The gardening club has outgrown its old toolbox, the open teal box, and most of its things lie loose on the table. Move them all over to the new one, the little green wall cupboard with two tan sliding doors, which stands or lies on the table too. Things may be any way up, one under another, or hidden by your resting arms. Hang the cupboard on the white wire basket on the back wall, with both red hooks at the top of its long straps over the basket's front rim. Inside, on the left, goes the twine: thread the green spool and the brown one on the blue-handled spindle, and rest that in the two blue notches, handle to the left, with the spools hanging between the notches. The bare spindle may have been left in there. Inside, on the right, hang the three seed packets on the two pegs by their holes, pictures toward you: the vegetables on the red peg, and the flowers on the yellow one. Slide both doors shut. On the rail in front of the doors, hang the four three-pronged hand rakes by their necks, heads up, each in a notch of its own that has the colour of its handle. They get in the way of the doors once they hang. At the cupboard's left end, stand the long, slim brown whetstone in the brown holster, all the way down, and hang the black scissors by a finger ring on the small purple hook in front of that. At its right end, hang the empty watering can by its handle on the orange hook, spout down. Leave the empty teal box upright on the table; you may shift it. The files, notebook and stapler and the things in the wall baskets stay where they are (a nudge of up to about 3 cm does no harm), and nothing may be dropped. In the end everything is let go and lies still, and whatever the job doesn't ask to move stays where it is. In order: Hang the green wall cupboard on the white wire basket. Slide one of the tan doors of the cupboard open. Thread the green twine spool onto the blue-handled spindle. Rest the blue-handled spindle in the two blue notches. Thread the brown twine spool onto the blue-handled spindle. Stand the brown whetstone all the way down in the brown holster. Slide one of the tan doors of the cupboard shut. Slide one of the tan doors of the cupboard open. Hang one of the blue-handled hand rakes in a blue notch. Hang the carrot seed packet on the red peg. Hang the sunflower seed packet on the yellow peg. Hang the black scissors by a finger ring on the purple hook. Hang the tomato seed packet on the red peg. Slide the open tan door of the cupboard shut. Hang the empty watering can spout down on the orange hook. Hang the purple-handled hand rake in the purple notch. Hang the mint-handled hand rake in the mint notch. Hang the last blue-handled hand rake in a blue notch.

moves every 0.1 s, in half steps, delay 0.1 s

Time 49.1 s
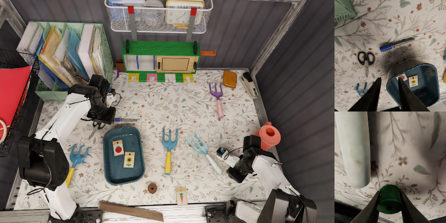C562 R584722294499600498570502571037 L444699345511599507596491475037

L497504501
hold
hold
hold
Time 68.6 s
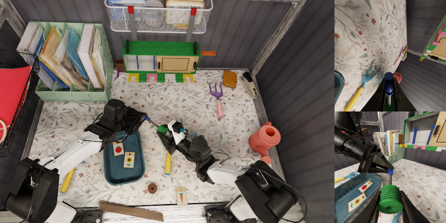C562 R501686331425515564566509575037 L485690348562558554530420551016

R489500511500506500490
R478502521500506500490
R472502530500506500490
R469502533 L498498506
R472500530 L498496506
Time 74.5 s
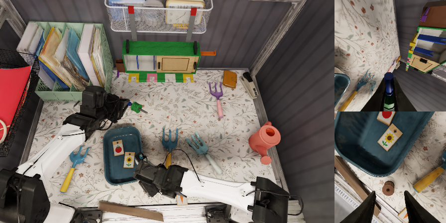C562 R492704284470594518574511567055 L466678357551557564522419555016

R525518461481498479500
R524516462482498480500
R524516464482498480500
R526512470484498482500
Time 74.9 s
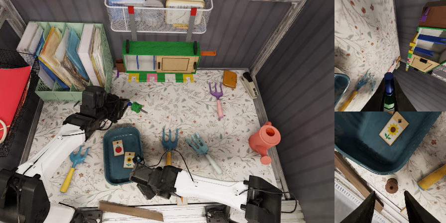C562 R491705280475596512574511566055 L466678357551557564522419555016

R525510476487498484500
R527508481488498486500
R527508483490498487500
R527508483492498488500
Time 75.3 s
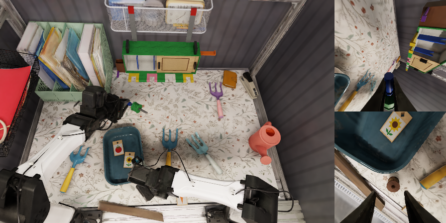C562 R491706279478597509574511566055 L466678357551557564522419555016

R526508485492498488500
R523506486493498491500
R517504490494500493500
R509504493
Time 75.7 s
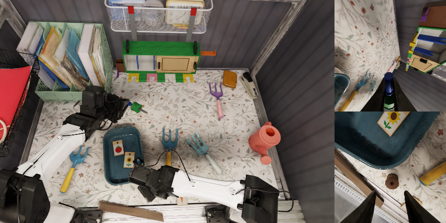C562 R493706277481598507574510566055 L466678357551557564521419555016

R505502498
hold
hold
hold
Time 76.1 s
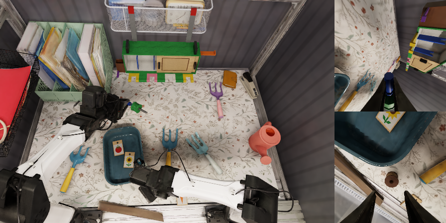C562 R494707277483598505574510566055 L466678357551557564521419555016

R501526503499492491508
R501546503498486484508
R500558504497482481500
R498550504498484484500
R493532506499486491500
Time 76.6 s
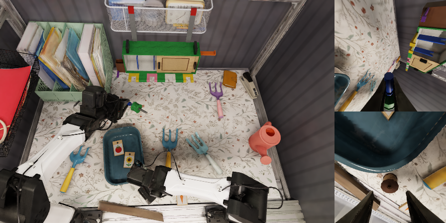C562 R495714276492600502572504569063 L466678357551557564521419555016

R489522506500490494500
R489516506500492496500
R491516505500494496500
R495516502500494496500
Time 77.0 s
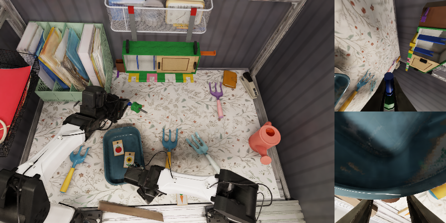C562 R495719277496600501570502572063 L466678357551557564521419555016

R497516503500496496500
R497518503500496496500
R495516502
R495510502
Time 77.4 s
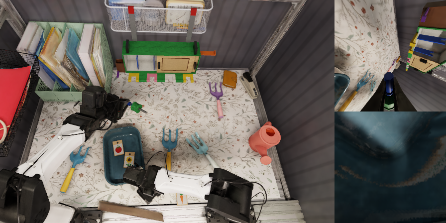C562 R495721277499600500569501572063 L466678357551557564521419555016

R493504501
R495500502
R495500502
R495500502
R495500502
R495500502
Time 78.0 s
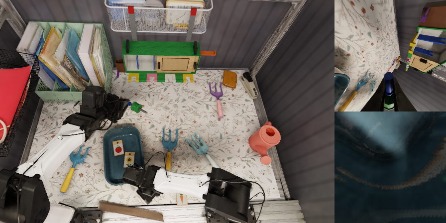C562 R495722277499600500569500572063 L466678357551557564521419555016

R497500501
hold
hold
hold
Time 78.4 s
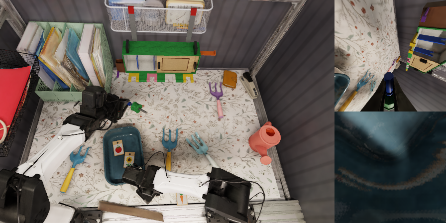C562 R494722277499600500568501573063 L466678357551557564521419555016

R500502500499500497460
R500502500499500497460
R500500500499500497460
R504500500501500498464
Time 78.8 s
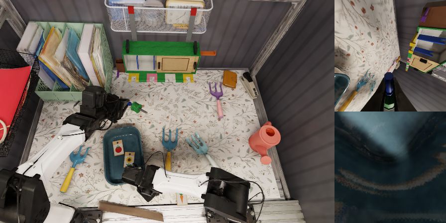C562 R493722277499600500568501573037 L466678357551557564521419555016

R504500500499500497464
R504500500499500497464
R504500500
R504500500
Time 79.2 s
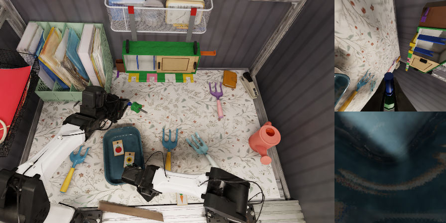C562 R494722277499600500568501573037 L466678357551557564521419555016

hold
hold
hold
hold
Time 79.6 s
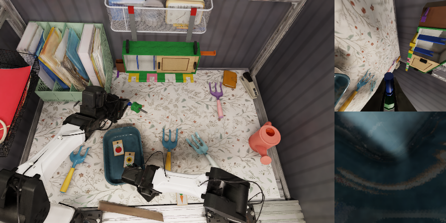C562 R494722277500600500568500573037 L466678357551557564521419555016

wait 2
R501472503501502503490
R505444504
R520426515510500517490
R535412525521500533490
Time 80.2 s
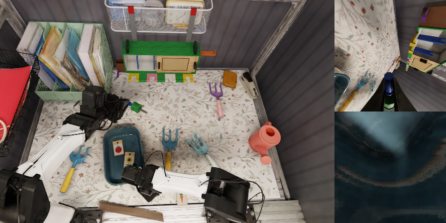C562 R495720277501600499568500574037 L466678357551557564521419555016

R534430523520500530490
R530442536526500532490
R524456547530500536490
R524454562534498542490
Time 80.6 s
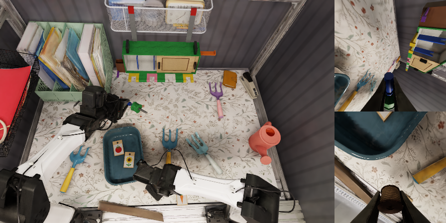C562 R500709279489599506567504574037 L466678357551557564521419555016

R509436577540498549490
R481428592542498554490
R472432594543496553490
R473450569533496540490
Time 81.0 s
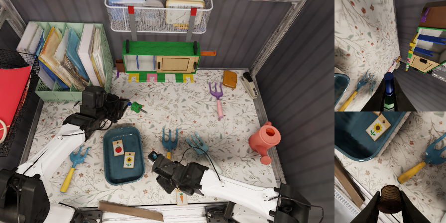C562 R506703287471594519567506574037 L466678357551557564521419555016

R472446568533494540490
R470438572534494544490
R474444558530496538490
R473434565532496544490
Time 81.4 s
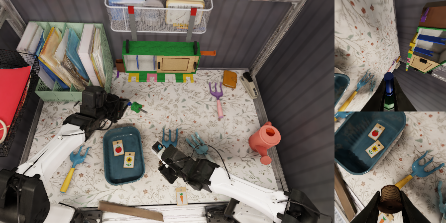C562 R505699298457585531566506575037 L466678357551557564521419555016

R468428567535492547490
R474438556530494543490
R474428563535494547490
R469418565538490550490
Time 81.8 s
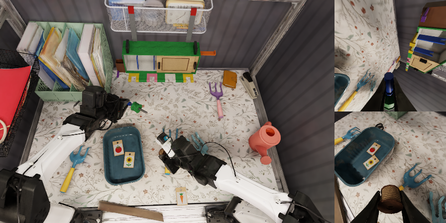C562 R504694309445573541566508575037 L466678357551557564521419555016

R471424553534492544490
R472416562536492548490
R469412563540492549490
R475428550532492542490
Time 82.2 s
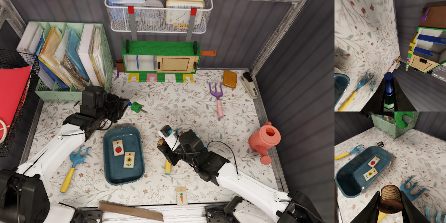C562 R502688317434558547563509577037 L466678357551557564521419555016

R478424558536492543490
R477416560539492547490
R478426547535492541490
R481424546533494540490
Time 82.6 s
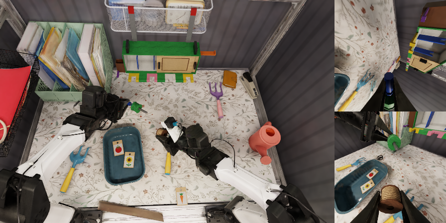C562 R501683327426542553561511578037 L466678357551557564521419555016

R479422541533492540490
R480422542533492540490
R485428535529496534490
R480428526525496528490
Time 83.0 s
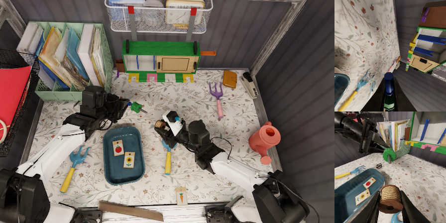C562 R499681333421530554559511580037 L466678357551557564521419555016

R475430518522496524490
R473436517519496521490
R475444513516496518490
R475448509515496517490
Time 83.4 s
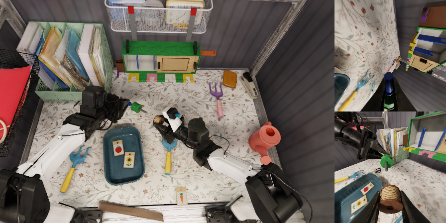C562 R497678338420522555558510581037 L466678357551557564521419555016

R474450506515496517490
R474452506515496517490
R478452506514498514490
R483450504514498514490
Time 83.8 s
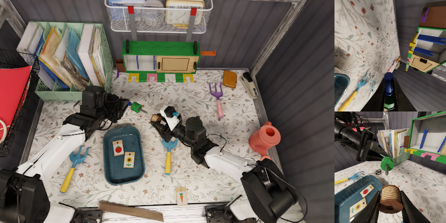C562 R494678339419521555557510581037 L466678357551557564521419555016

R488448502514500514490
R491452501514500514490
R493454501512500514490
R493454501512500514490
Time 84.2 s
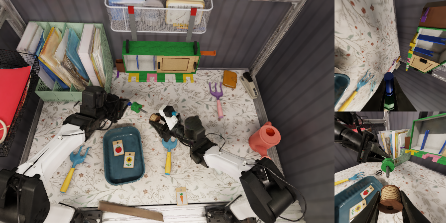C562 R493677339418520554557510582037 L466678357551557564521419555016

R495460502511500511490
R495464502510500508490
R497474501508500508490
R500482500505500504490
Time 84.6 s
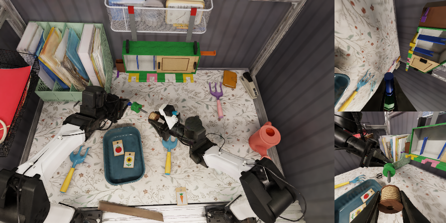C562 R492674339418515555556510582037 L466678357551557564521419555016

R501490498
hold
hold
hold
R496498500
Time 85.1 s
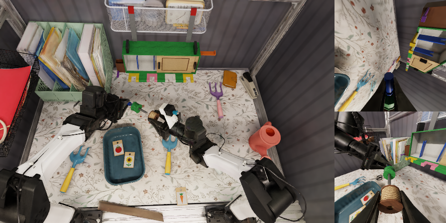C562 R492672340417513555556509582037 L466678357551557564521419555016

R490502502
R486504507500498500490
R483506510
R484514513
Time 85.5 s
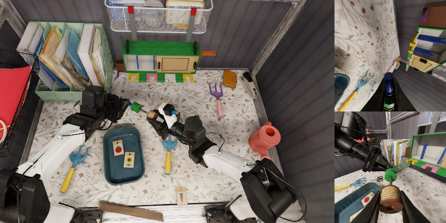C562 R491671339417511554555509583037 L466678357551557564521419555016

R485522509
R492526508495500496490
R497524507495500496490
R497522507
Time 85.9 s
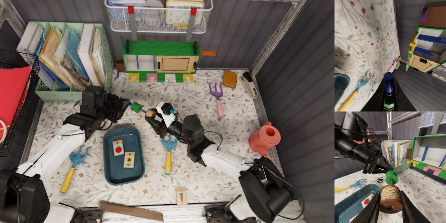C562 R489669340416510554554508584037 L466678357551557564521419555016

R497522507
R499524508495500496490
R500522506
R500516504
R501506503
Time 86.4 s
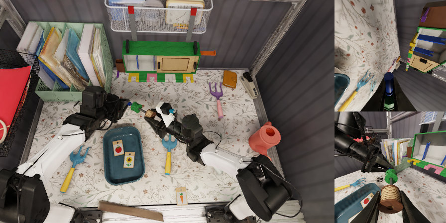C562 R489671341416511553554509583037 L466678357551557564521419555016

R503502503
R503502503
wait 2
L507500499
L513500495498504499490
L513500495
L513500495
L516500494
L518500492500504500490
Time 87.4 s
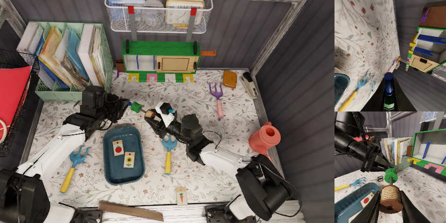C562 R489672341416512553554509583037 L467678357552557564522419555016

L520500493
L520500493498504499490
L521500491498506499490
L516500494
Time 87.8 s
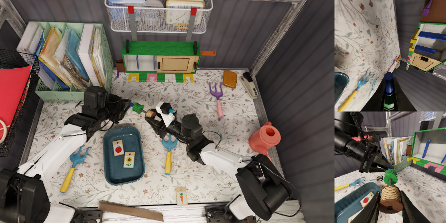C562 R489673341417513554555509583037 L468678357553557563522419555016

L512500496
L510500496
L510498496
L510498496
L510500496
L510500496
L508498497
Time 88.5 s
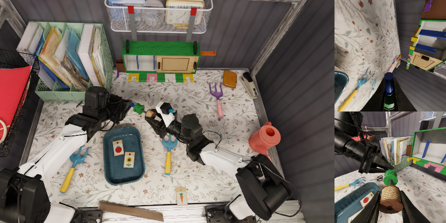C562 R489673341417513554555509583037 L469678356553557562523419555016

R500496500 L504498500
R500496500
R500496500
R500496500
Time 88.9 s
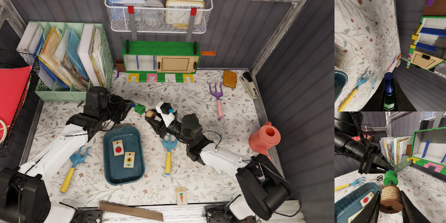C562 R489673341417513554555510583037 L470678356554557562523419555016

R498496499
hold
hold
hold
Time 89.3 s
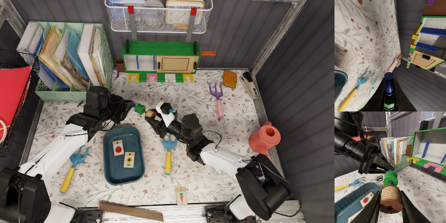C562 R489673341417513554555509583037 L470678356554558561523420555016

R492500503501502503490
R488502508499504502490
R479502513
R474502515
R474502515
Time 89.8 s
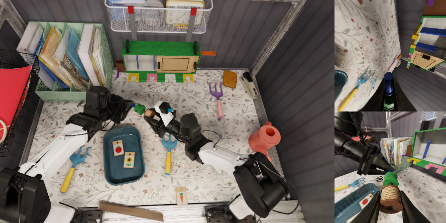C562 R488673342417512554555509583037 L470678356554558561523420555016

R478502512
R481502509
R481502509
R481502509
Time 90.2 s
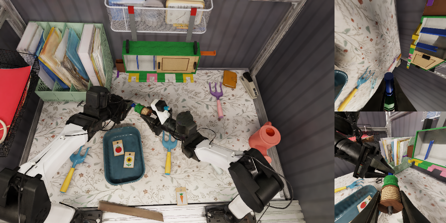C562 R484673344417512554555509583037 L470678356554558561523420555016

R480502511
R486500507
R490500504
R496500500
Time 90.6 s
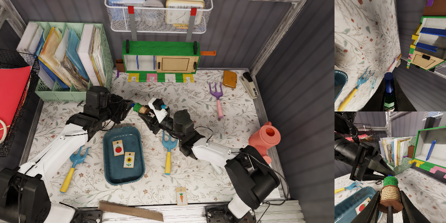C562 R482674346417512554555509583037 L470678356554558561523420555016

R496500500
R496500500
R496500500
R496500500
R496500500
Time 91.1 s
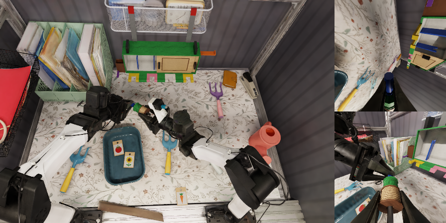C562 R482674346417512555556509583037 L470678356554558561523420555016

R496498500
hold
hold
hold
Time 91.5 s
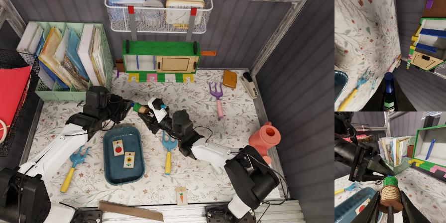C562 R482674346417513555556510582037 L470678356553558562523420555016

hold
R499498497502500501520
R501500498502500501520
R501500498502500501518
R506508500
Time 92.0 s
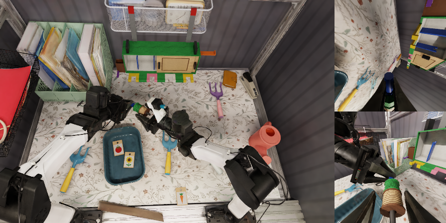C562 R481673346417511555556510582055 L470678356554558561523420555016

R529512493
R549512481497504497500
R566510467495504496500
R575500460
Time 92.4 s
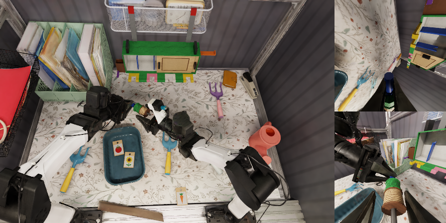C562 R482673345417511555556509583056 L471678356554558561524420555016

R575490460
R572496456
R547520439493494486500
R520538420488488476500
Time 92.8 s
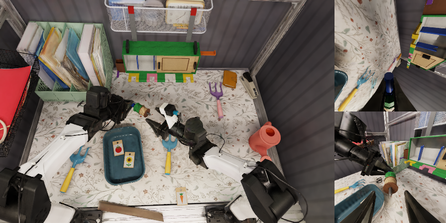C562 R493669339418509557558509581056 L471678356554558561524420555016

R507546427487488473500
R502558423486486470500 L469500511500490500490
R508568428483490467500 L440500520500484500490
R509572426482490464500 L422502526500478500490
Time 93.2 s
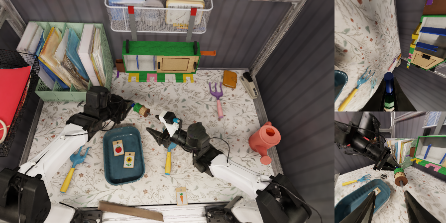C562 R492668330416514552553506584056 L471678356554558561524420555016

R511568422484490465500 L410500530500476500490
R514568424485492463500 L413498527502476501490
R517570429485494463500 L423496524503478499490
R517574423484494461500 L458486524512476498490
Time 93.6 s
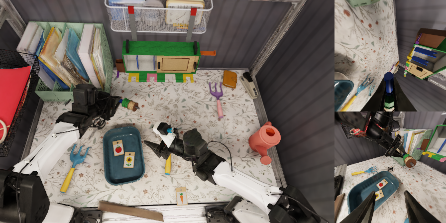C562 R490672317414527544547504588056 L456678361545558568516420558016

R517576416484492456500 L491474522521474496490
R519568432486494462500 L507470520523478497490
R521564433486494462500 L514454523532476496490
R519558432488494462500 L508438532538470496490
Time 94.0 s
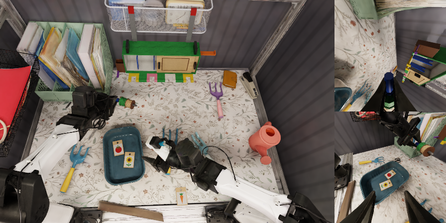C562 R489678305417542536541503591056 L454680363539556573511418557016

R518546440490496468500 L501438529536472496490
R518540436492494468500 L500434530538470496490
R519542434490496466500 L498432532540466497490
R519536443491496470500 L497438527536470498490
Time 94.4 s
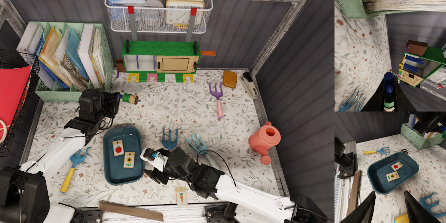C562 R488683294421554529536502593056 L456677366530546583505412547016

R518538440490496468500 L500440526538468496490
R522542438490496466500 L497442529539464499490
R519540443492498468500 L494454524533468499490
R521548439489496465500 L497460527533468499490
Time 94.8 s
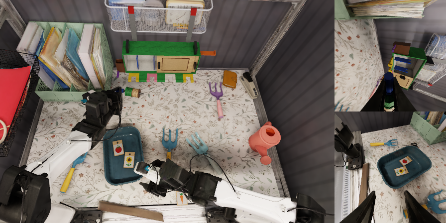C562 R486685283426563522529501596056 L459670369520532592501406533016

R524556438488498460500 L495464528534466501490
R523548449490498466500 L494470524530470502490
R524548443491496464500 L498466521532468502490
R525548439490496461500 L497454523535466504490
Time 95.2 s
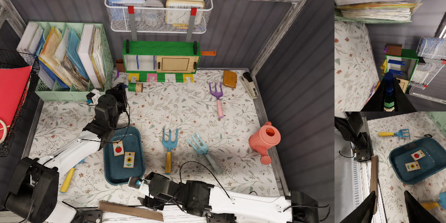C562 R485689272433573515524501597056 L461668372509521597499402521016

R522544446492498466500 L495456522533470505490
R526544448492498466500 L497448523536468506490
R530544454493500465500 L496436524541466506490
R527536466495500470500 L498436521537472505490
